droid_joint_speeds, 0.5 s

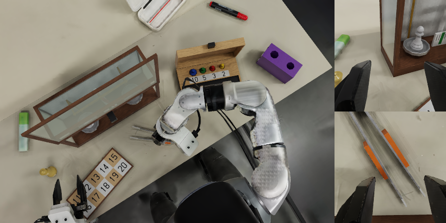R joints -86 -42 78 2 -22 -43 57, 240 -11 55, -1 25 -97, -30 92 25, 41. L joints 30 55 28 -24 -56 7 -23, 260 250 131, 91 -34 -21, -35 -94 1, 46. Camera 151 26 952, 15 -10 -98, -54 -84 0

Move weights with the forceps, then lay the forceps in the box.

[0.36, -0.30, -0.20, -0.52, 0.02, 0.75, -0.15, 0.48, 0.00, 0.00, 0.00, 0.00, 0.00, 0.00, 0.00, 0.44]
